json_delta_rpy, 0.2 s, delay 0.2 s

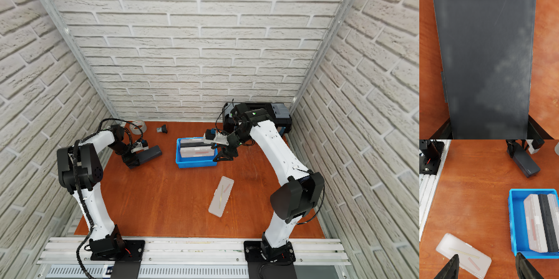R 313 -82 260, -8 68 -73, 99 11 0, 60. L 422 357 24, 8 -23 -97, -84 -54 6, 68. Camera -48 -57 800, 63 0 -78, 0 -100 1

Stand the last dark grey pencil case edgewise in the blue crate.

{"left": {"position": {"x": 1.8, "y": -5.0, "z": 26.8}, "rotation": {"roll": 2.3, "pitch": -3.5, "yaw": -0.1}, "grip": 0.29}}
